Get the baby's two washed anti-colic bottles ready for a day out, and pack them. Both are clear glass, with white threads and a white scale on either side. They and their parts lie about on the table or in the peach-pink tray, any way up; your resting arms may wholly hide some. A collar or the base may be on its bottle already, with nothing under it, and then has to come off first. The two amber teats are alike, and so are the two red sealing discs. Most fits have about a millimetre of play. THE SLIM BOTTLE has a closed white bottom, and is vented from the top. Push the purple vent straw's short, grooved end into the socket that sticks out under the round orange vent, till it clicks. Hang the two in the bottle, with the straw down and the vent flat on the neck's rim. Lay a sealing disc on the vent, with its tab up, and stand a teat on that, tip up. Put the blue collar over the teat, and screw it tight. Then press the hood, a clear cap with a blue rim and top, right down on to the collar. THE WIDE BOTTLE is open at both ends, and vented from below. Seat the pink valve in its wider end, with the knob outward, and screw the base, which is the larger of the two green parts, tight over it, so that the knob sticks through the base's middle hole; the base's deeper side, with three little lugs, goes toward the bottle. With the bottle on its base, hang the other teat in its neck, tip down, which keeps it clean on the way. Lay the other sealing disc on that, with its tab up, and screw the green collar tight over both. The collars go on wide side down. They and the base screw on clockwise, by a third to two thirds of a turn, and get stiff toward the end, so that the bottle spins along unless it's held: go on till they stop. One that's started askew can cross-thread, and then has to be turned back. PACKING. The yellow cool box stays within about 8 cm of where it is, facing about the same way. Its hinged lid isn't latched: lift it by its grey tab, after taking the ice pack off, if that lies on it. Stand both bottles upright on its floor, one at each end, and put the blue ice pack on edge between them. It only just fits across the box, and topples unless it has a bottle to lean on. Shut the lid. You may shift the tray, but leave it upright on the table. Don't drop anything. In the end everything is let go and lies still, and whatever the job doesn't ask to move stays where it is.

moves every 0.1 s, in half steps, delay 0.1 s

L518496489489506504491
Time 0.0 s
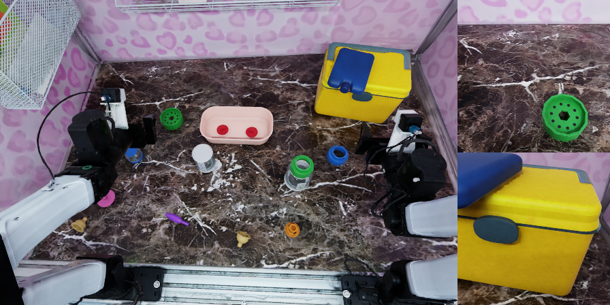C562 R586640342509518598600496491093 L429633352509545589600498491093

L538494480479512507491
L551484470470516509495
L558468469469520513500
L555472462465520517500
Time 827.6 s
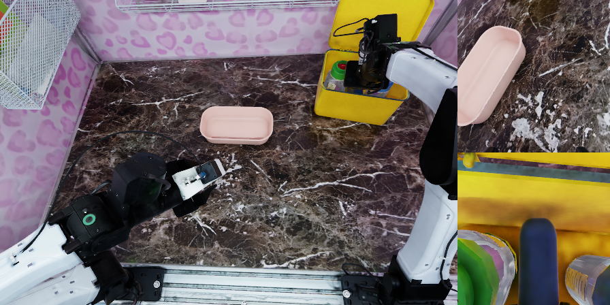C562 R582648384512585552598498481025 L478627307560561552538535415049

R500524498
R501524496
R501526496
R501530494
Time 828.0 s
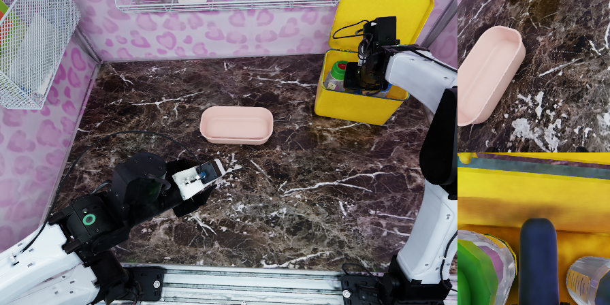C562 R582649384512584553598498480025 L478627307560561552538535415049

R501532492
R500500500500500500490
hold
hold
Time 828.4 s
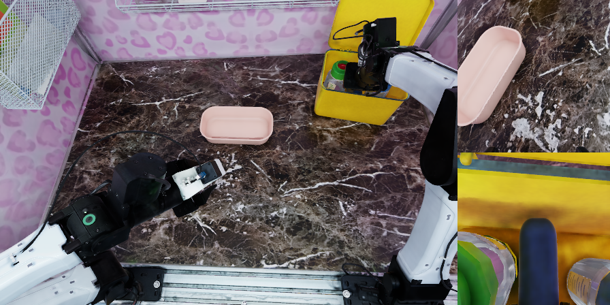C562 R582649384512584553598498480025 L478627307560561552538535415049

hold
R500500500500500500514
R500500500500500500510
R500500500500500500509
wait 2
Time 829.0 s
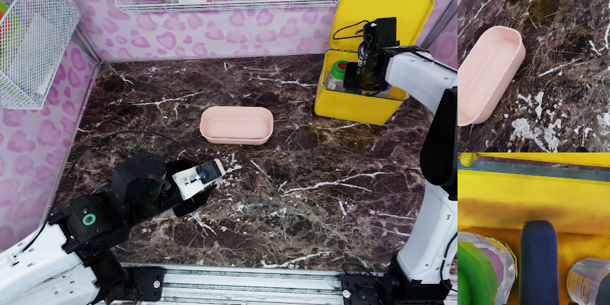C562 R582649385512584553598498480035 L478627307560561552538535415049

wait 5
R499490496
R497480491
R496466485
R497454483
R497442479
R496438477
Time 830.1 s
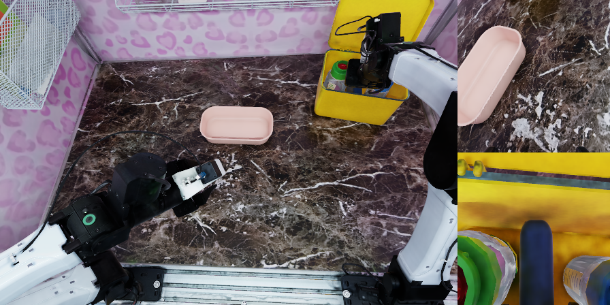C562 R582644384512583555598498480035 L478627307560561552538535415049

R494434475498502500500
R494430475498502500500
R495454479
R497482481
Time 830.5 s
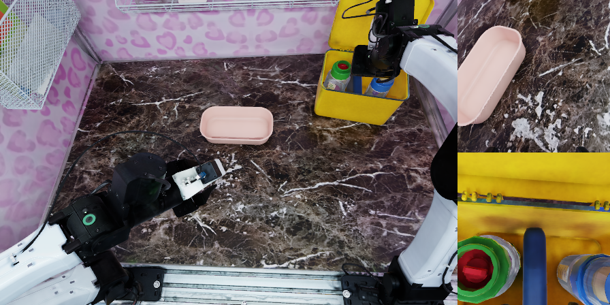C562 R581632382512581557598499480035 L478627307560561552538535415049

R499508484492502499500
R501518484490502498500
R500516488492502499500
R500514490494502499500
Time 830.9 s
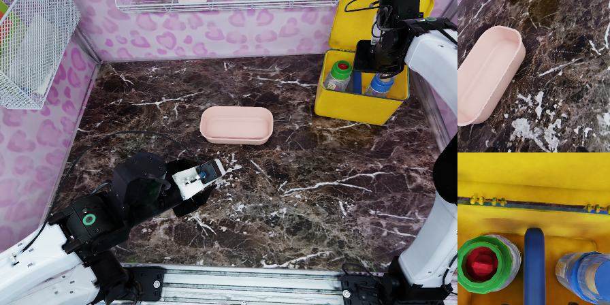C562 R581629381512581557598499480035 L478627307560561552538535415049

R499512492
R501510494
R503510494
R503510496
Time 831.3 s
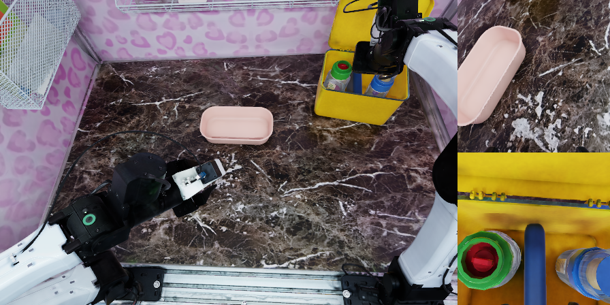C562 R581629381512582556598499480035 L478627307560561552538535415049

R503510496
R500508498
R500504498
hold
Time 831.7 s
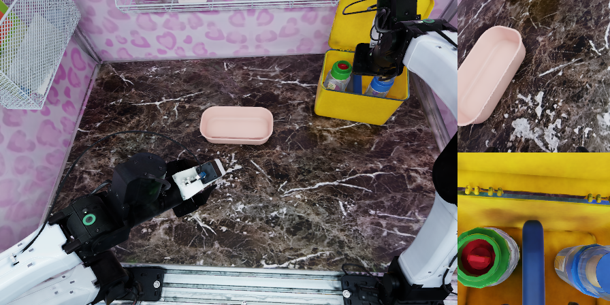C562 R581631380513582555598498480035 L478627307560561552538535415049

hold
hold
R502464511509500497530
R505430519517500497530
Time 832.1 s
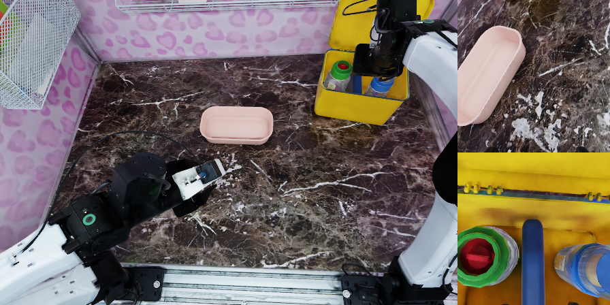C562 R581631380513583555598498479042 L478627307560561552538535415049

R510392536531502495516
R514362553541502495500
R520348562550504492500
R523342571554504492500
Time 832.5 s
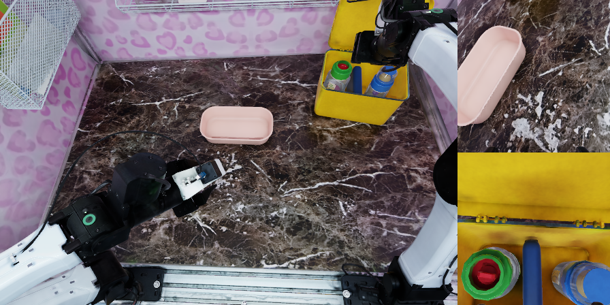C562 R582620384515576563598499478064 L478627307560561552538535415049

R522356566552502492500
R521370560548502492500
R520402550536502492500
R520428540528502492500
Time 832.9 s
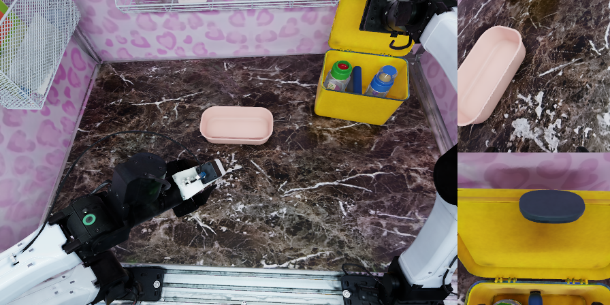C562 R583602393517560578597502477064 L478627307560561552538535415049

R515454531519502495500
R514482525511502496500
R513494522507500497500
R511494520507500497500
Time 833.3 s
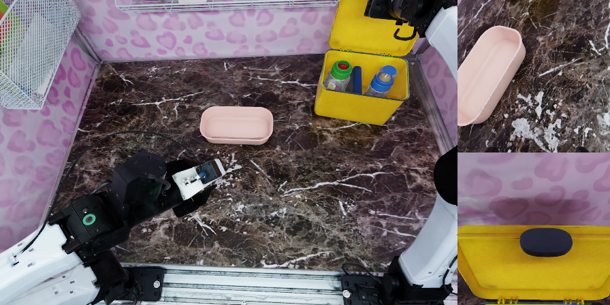C562 R584595395519554582597503476064 L478627307560561552538535415049

R511494522507500497500
R509496520505500497500
R507496517
R504498511
R503496505
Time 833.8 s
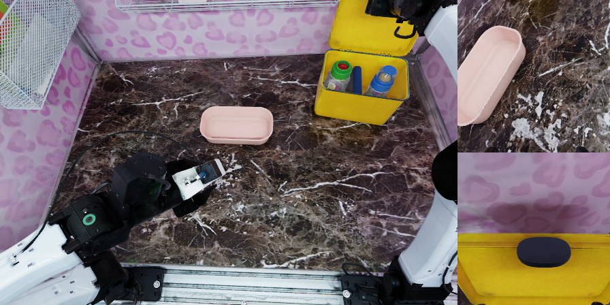C562 R585595397519552583597502476064 L478627307560561552538535415049

hold
hold
hold
hold
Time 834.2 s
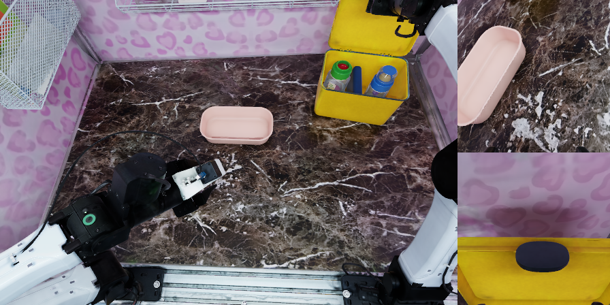C562 R586594397520551584597502476064 L478627307560561552538535415049

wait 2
R506510515
R513518531
R512520528
R512524526
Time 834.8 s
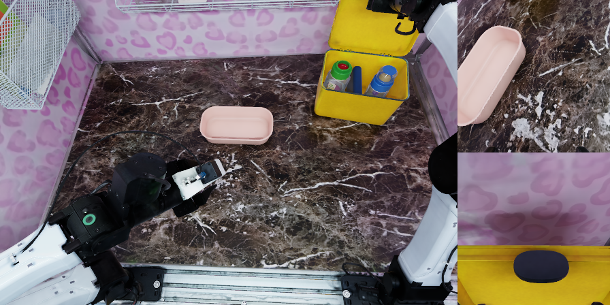C562 R587595400520551584597502476064 L478627307560561552538535415049

R506520523
R506510527
R501510518
R499514516
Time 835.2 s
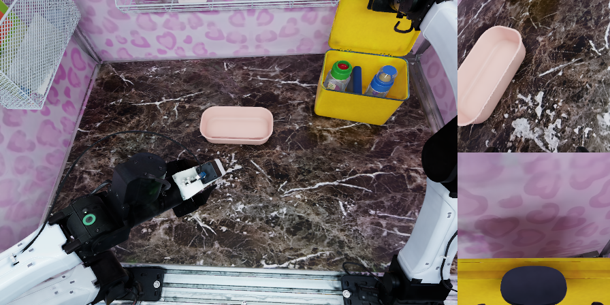C562 R590597405522551583597501474064 L478627307560561552538535415049

R496516512
R497514516
R500516514
R498516510
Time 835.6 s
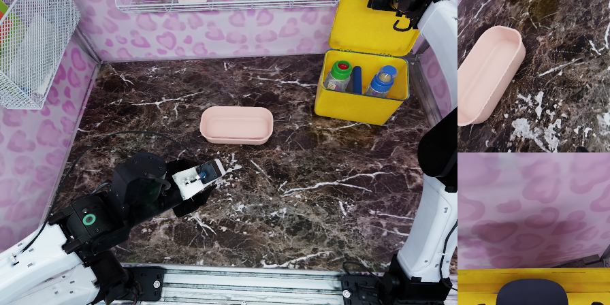C562 R590598407522550584597501474064 L478627307560561552538535415049

R497518508
R496516510
R495514507
R494516501496496501500
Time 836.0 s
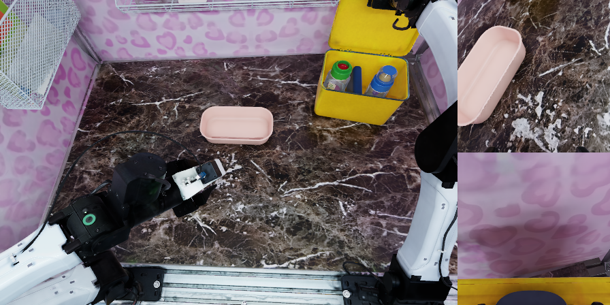C562 R591599409522549584597501474064 L478627307560561552538535415049

R494516497496496501500
R492516497496496501500
R492516497496496501500
R492516497495496503500
R494512497
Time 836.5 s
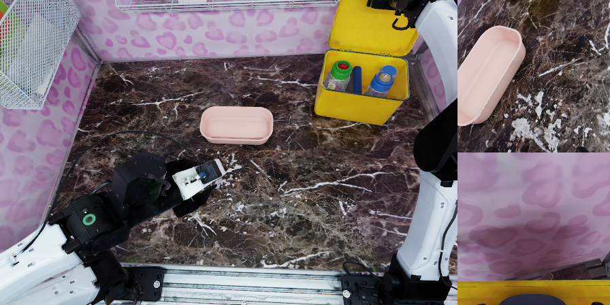C562 R591600410522550584597501475064 L478627307560561552538535415049

R496506497
R499504496
R501502496
R501494496
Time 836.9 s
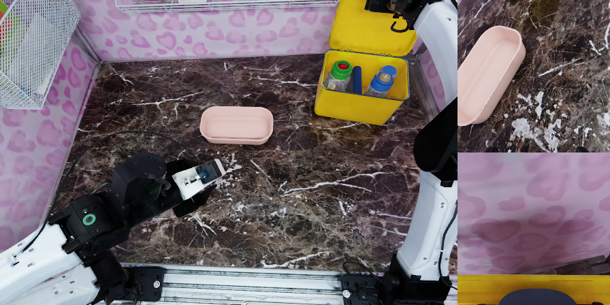C562 R590602409520551583597501476064 L478627307560561552538535415049

R500490498
R500490498
R500490498
R500490498
R500490498
R500490498
R500490498
R500490498
R498490498
R500490498
R500490498
R500490498
R500490498
R500492498
R500492498
R500496500500500500478
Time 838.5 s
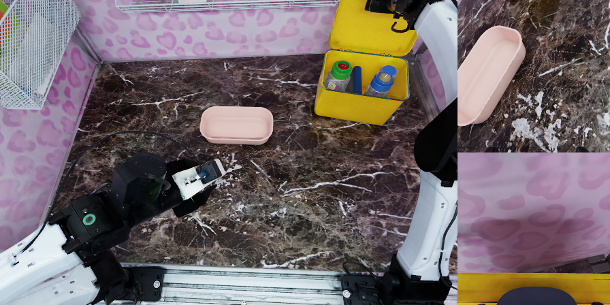C562 R590601409520552583597502476064 L478627307560561552538535415049

R500500500500500500478
R500504502500500500487
R502504502500500498494
R502504502500500498493
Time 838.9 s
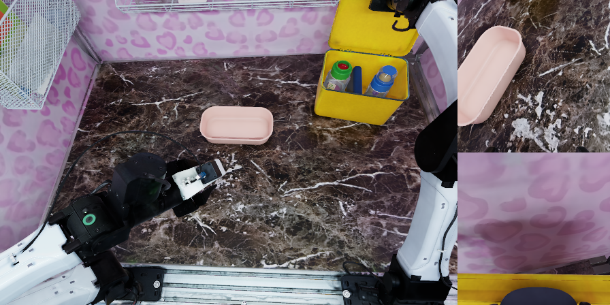C562 R590601409519551584597502477049 L478627307560561552538535415049

R502504500500500498493
R500504502
R502506502
R500504502
R500504502
R502504500
R502504500
R500504500
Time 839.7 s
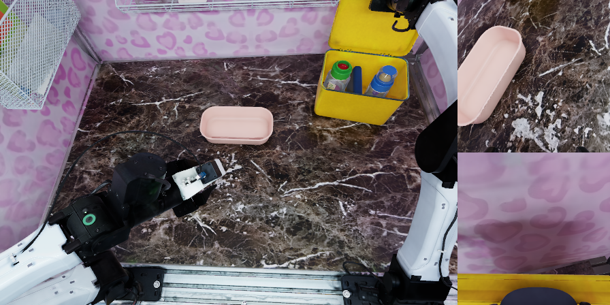C562 R590601409519551584597502477049 L478627307560561552538535415049

R500504500
R502504500
R500504500
R500504500
hold
R500504500
R500504500
R502504500
hold
R502504500
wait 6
R496500485509500497490
R491498468521500493490
R488498451532502491504
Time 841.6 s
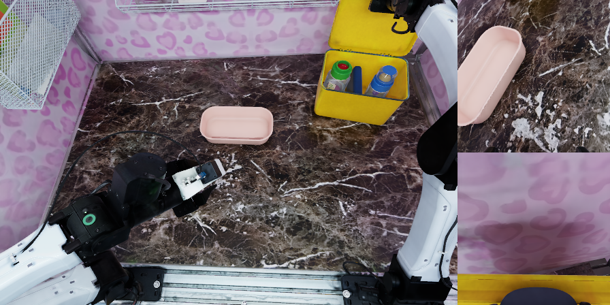C562 R590600408519547586597502477049 L478627307560561552538535415049

R485498445536502490500
R485498443540502488490
R485502443540500488490
R485506445540500488490
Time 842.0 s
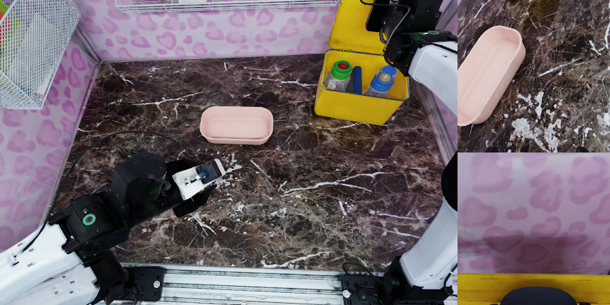C562 R587600399522526594597501477049 L478627307560561552538535415049

R486510447540500488504
R488512449540500490500
R489512456536500490490
R491510466530500493490
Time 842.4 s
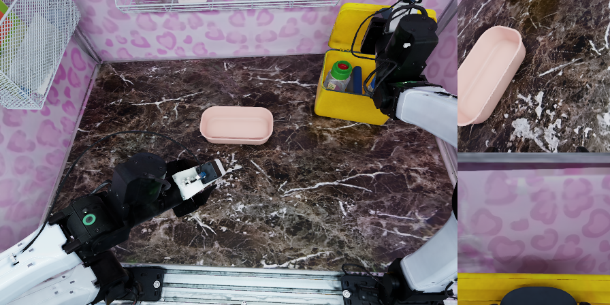C562 R585602390522503597597500478049 L478627307560561552538535415049

R492510472523500494504
R493508479521502495500
R495506483519502495490
R496506487519502495490
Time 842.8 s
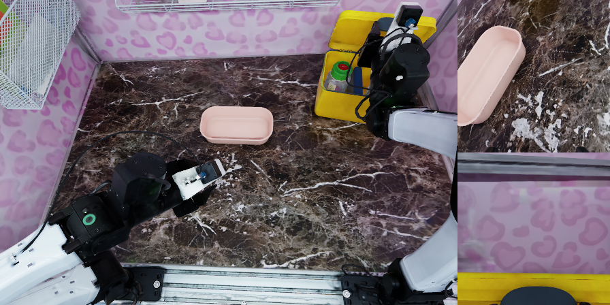C562 R584604385522491597598500478049 L478627307560561552538535415049

R498504489517502497504
R498504489517502497500
R496504489517502497490
R497502491513502496490
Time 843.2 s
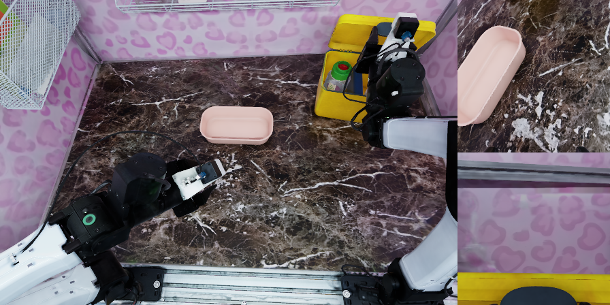C562 R583605382522484596598500478049 L478627307560561552538535415049

R499500496511502498504
R500498500506502499500
R500496502504502499490
R500496502
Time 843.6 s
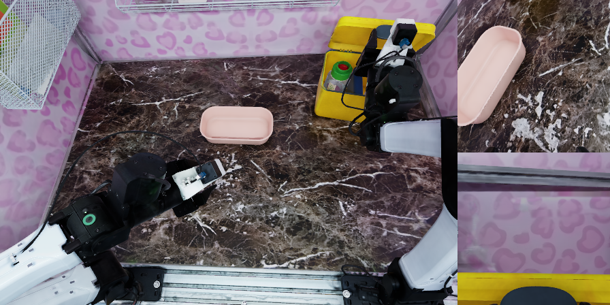C562 R583606381521481596598500478049 L478627307560561552538535415049

R500496502504502499504
R500496502
R499496504504500499490
R499496504
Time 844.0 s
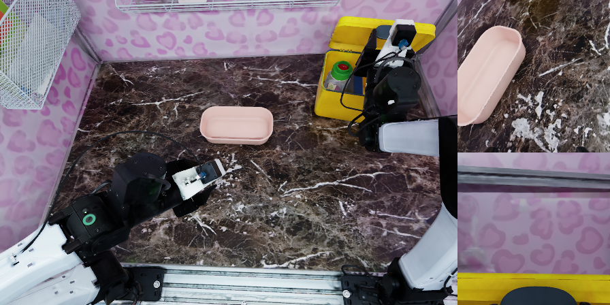C562 R583606381522479595597499477049 L478627307560561552538535415049

R499496504502500500504
R499496504
R499496504500498500490
R499496504
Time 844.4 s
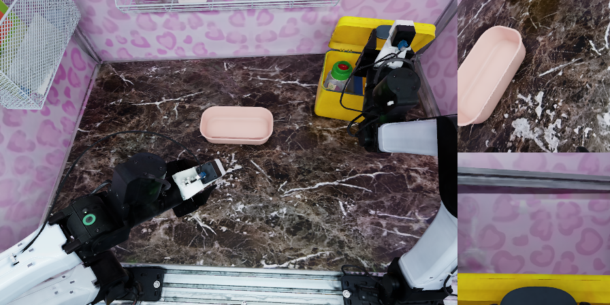C562 R583606381522479595597499477049 L478627307560561552538535415049

R500496502500498500504
R500496502
R500496502500498500490
R500496502
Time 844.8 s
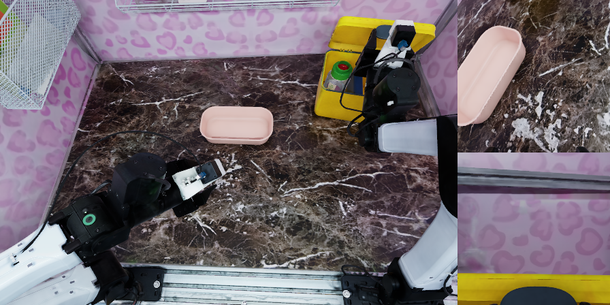C562 R583606381522479595597499477049 L478627307560561552538535415049

R500496502500498500504
R500498502500498500517
R500498500500498500516
R498502500500498502511
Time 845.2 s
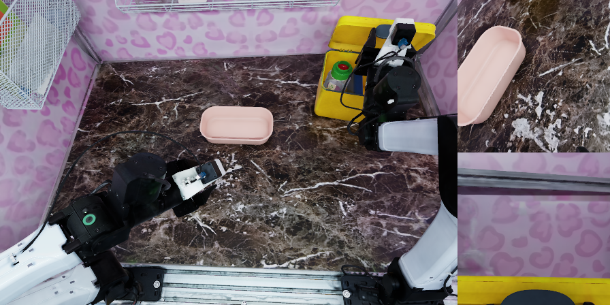C562 R583604382523478595597499476059 L478627307560561552538535415049

R494512497
R494512497
R494512497
R494512497
R494512497
R498508498
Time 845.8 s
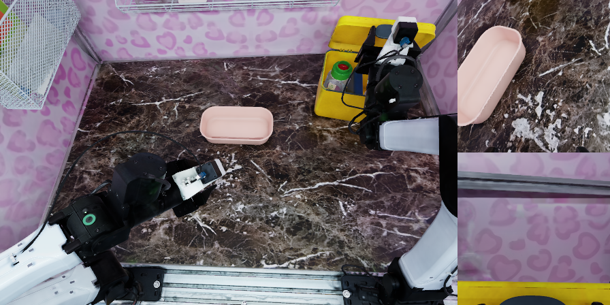C562 R584604382523478595597499476064 L478627307560561552538535415049

R500504500
hold
hold
R499488496494500501500
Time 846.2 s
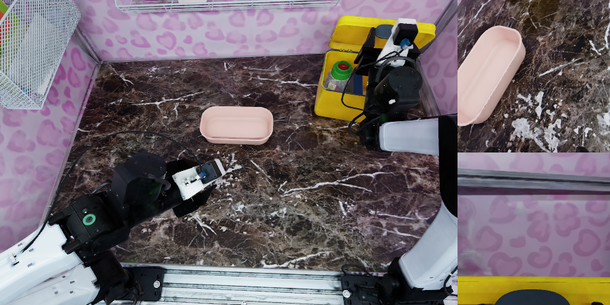C562 R584605382523478595597500476064 L478627307560561552538535415049

R497476493489500502500
R498470498479500505500
R501466504470500507500
R501478518458500511500
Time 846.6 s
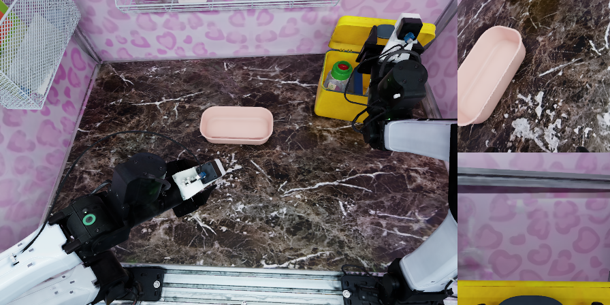C562 R584602381523484596597500477064 L478627307560561552538535415049

R503490529449500512500
R505504529441500513500
R506518525437500514500
R505524521435500514500
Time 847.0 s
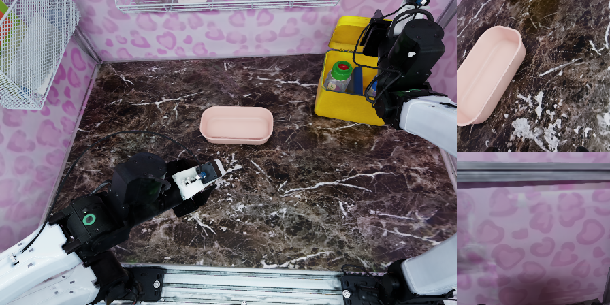C562 R584596385523504597597501477064 L478627307560561552538535415049

R510522516435500514500
R511526518437500514500
R512544524437500514500
R513572532444500511500
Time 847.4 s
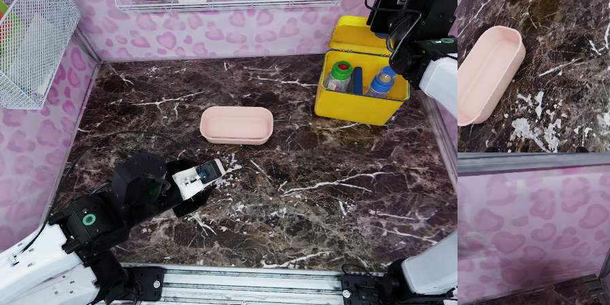C562 R585590390522527594597502476064 L478627307560561552538535415049

R514586537452498508500
R512590526465498504500
R511578520477498502500
R501562494488500502500
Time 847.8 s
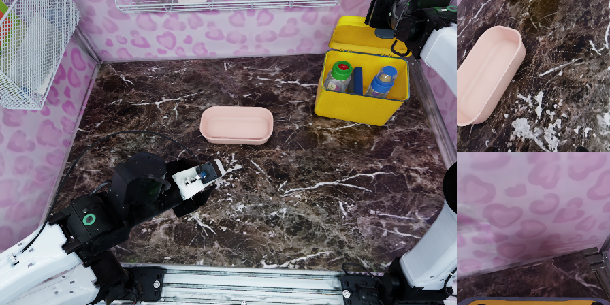C562 R586600395521547586597501476064 L478627307560561552538535415049

R494552475491500503500
R490560452489500502500
R485574433481498503500
R483586428475500502500
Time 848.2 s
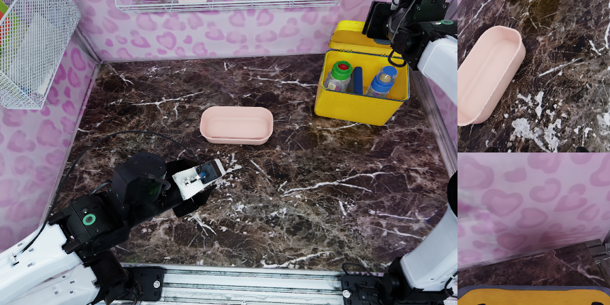C562 R586604391520547586597503476064 L478627307560561552538535415049

R485592433475500504500
R487572453479500503500
R490558460484500501500
R491534468490500500500
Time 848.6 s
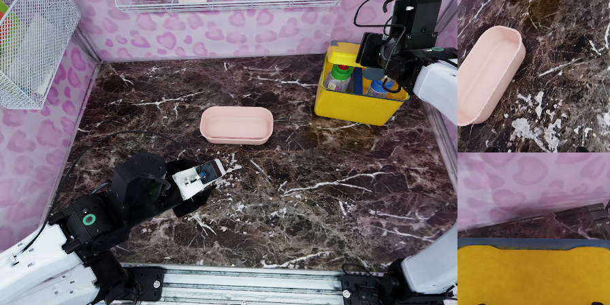C562 R584617381518557580597502476064 L478627307560561552538535415049

R491526468494500501500
R493512479
R494506485500500500500
R494502489
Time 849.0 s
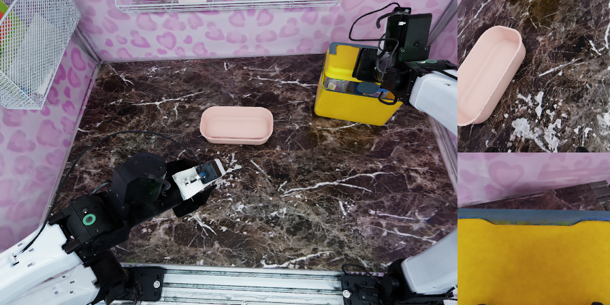C562 R583624377518562576597502476064 L478627307560561552538535415049

R494502489502500500500
R494500489
R495498493502500500500
R497492495
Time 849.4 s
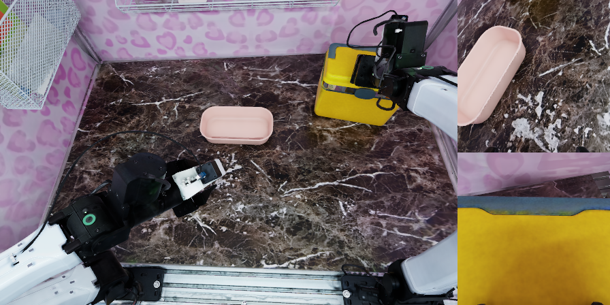C562 R582627375518564575597502476064 L478627307560561552538535415049

R496492497
R495496495502500498500
R495496495
R496490497
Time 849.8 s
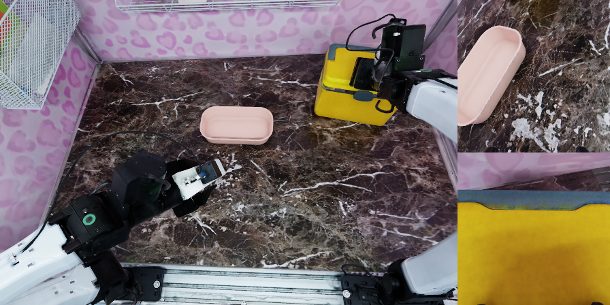C562 R582629374517564574597502476064 L478627307560561552538535415049

R498486500
R500484500
R500484500
R500484500
R500484500
R500488500
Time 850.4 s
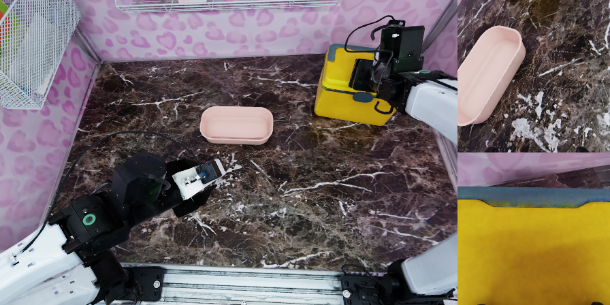C562 R581629373517564575597502476064 L478627307560561552538535415049

R502492502
hold
hold
hold
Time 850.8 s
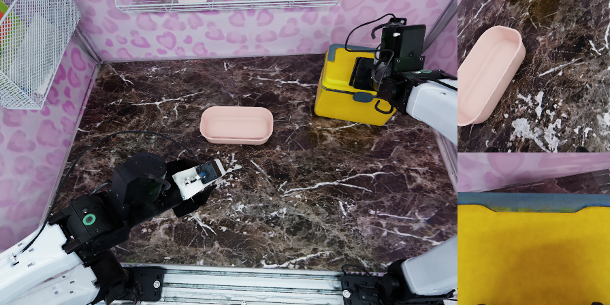C562 R581627373518563575597502476064 L478627307560561552538535415049

R500506502
R500512500
R500518500
R500520500
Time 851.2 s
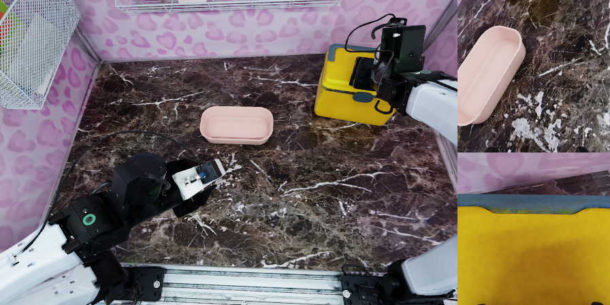C562 R581628373518563576597502476064 L478627307560561552538535415049

R500518502
R500518502
R500522502
R500524502
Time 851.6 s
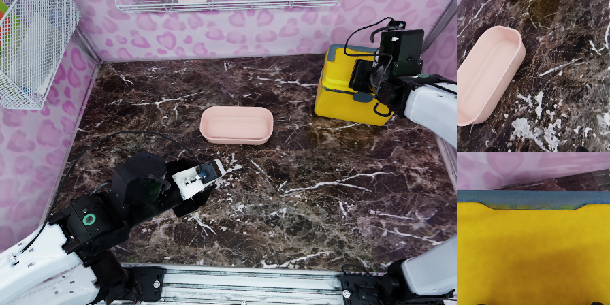C562 R582629373518562576597502476064 L478627307560561552538535415049

R500524502
R500526502
R500530502
R500532502
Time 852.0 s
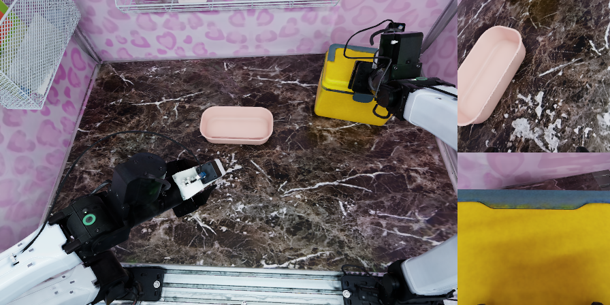C562 R582629373518561577597502476064 L478627307560561552538535415049

R500534500
R500538500494500501500
R500538500494500501500
R500538500492500501500
